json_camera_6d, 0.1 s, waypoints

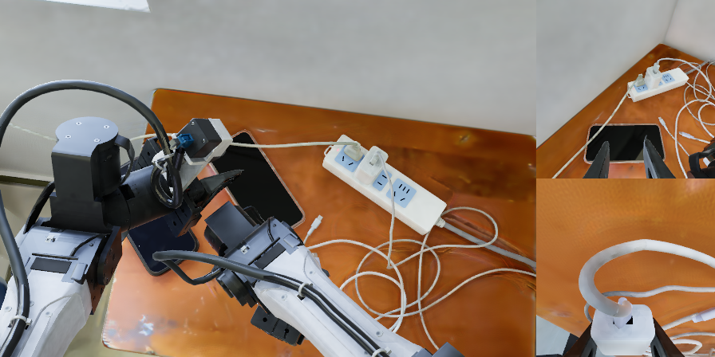R 47 184 808, 23 40 89, 45 -85 26, 43. L -53 -16 706, 75 -31 59, 53 81 -25, 28. Camera 846, 0 -28 -96
{"right": {"position": [0.047, 0.184, 0.808], "rotation": [-0.862, -0.340, 0.376, 0.452, -0.853, 0.263], "gripper": 0.043}, "left": {"position": [-0.053, -0.016, 0.706], "rotation": [0.399, -0.502, -0.767, 0.533, 0.808, -0.252], "gripper": 0.028}}

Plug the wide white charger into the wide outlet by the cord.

{"right": {"position": [0.047, 0.169, 0.775], "rotation": [-0.905, -0.383, 0.185, 0.423, -0.860, 0.286], "gripper": 0.000}, "left": {"position": [-0.053, -0.016, 0.705], "rotation": [0.401, -0.502, -0.766, 0.529, 0.810, -0.254], "gripper": 0.028}}
